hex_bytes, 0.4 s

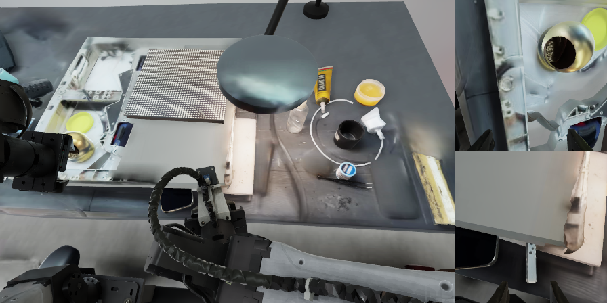R -53 476 136, -17 68 71, 98 3 20, 36. L -355 428 212, -18 92 35, 10 -34 93, 64. Camera 549, -5 88 48, 100 5 0

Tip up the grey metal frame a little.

8008008017F58028059D07FE7FB7FE800800800513
